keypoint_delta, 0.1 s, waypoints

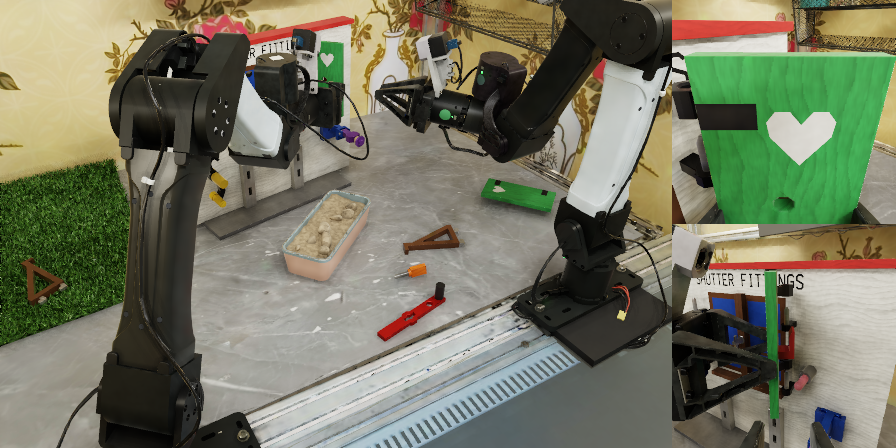R 82 325 872, -92 -10 38, 38 1 92, 25. L -22 323 891, 36 0 93, 93 -1 -36, 62. Camera 545, 0 56 83, 100 0 0

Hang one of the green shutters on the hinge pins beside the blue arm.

R500500500502500505499500496 L500501500461501515539501485
